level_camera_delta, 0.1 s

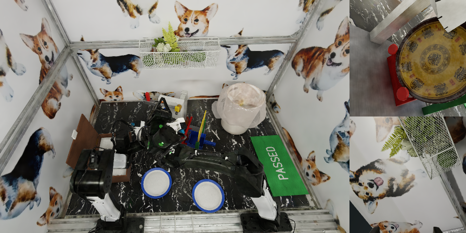R -62 510 485, 4 -16 99, -48 86 16, 42. L -103 772 494, 80 24 55, 51 -74 -43, 42. Camera 894, -1 77 63, 100 1 0

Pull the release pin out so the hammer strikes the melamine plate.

R484548510496503488504 L494497512479498488501
